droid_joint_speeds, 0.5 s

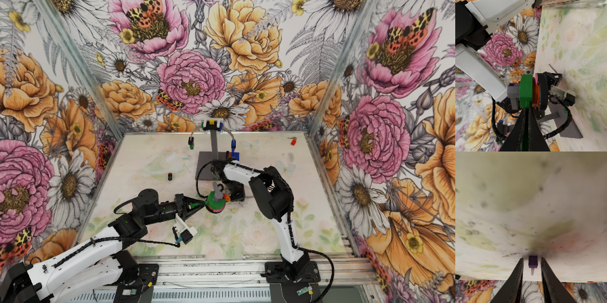R joints 38 124 89 -68 17 -57, 307 -128 17, 2 -35 -93, 100 9 -1, 27. L joints -42 51 27 8 27 98, 178 34 217, 32 -92 -24, -5 23 -97, 7. Camera -140 -58 887, 64 -1 -77, -1 -100 0

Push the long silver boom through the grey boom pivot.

[0.00, 0.00, -0.01, 0.01, 0.00, 0.00, 0.76, 0.00, 0.00, 0.00, 0.00, 0.00, 0.00, 1.00]
